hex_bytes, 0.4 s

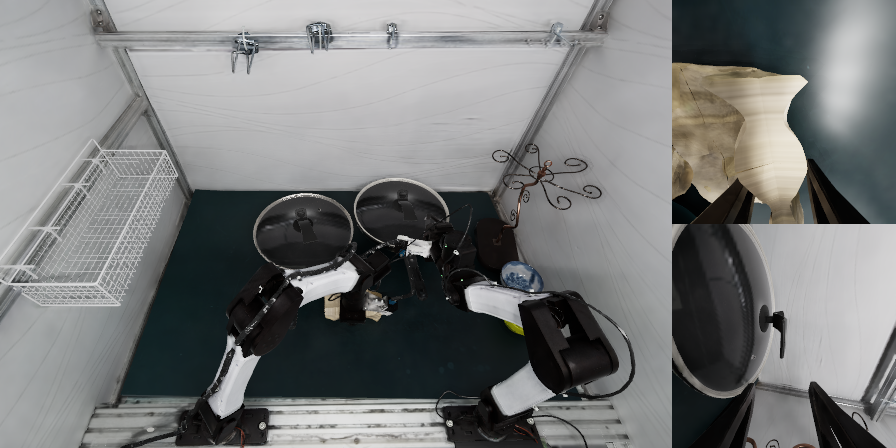R 266 699 584, -9 21 97, -2 -98 20, 57. L 51 861 395, 0 100 3, -6 3 -100, 47. Camera 883, 1 76 65, 100 -1 0

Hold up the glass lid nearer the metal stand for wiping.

80080080080080080067C8087F4805800800800812
